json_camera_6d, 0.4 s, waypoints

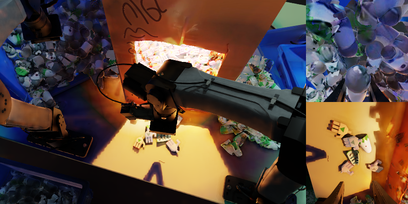R 31 65 649, 2 42 91, 15 -90 42, 45. L -332 -206 719, -19 6 98, 96 -20 20, 34. Camera 717, 0 -43 -90
{"right": {"position": [0.031, 0.065, 0.649], "rotation": [-0.989, -0.126, 0.077, 0.147, -0.897, 0.417], "gripper": 0.045}, "left": {"position": [-0.332, -0.206, 0.719], "rotation": [-0.204, -0.979, 0.018, 0.960, -0.196, 0.202], "gripper": 0.034}}

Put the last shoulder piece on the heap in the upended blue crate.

{"right": {"position": [0.033, 0.073, 0.652], "rotation": [-0.990, -0.117, 0.079, 0.140, -0.889, 0.436], "gripper": 0.046}, "left": {"position": [-0.335, -0.202, 0.729], "rotation": [-0.226, -0.973, 0.041, 0.952, -0.211, 0.222], "gripper": 0.029}}
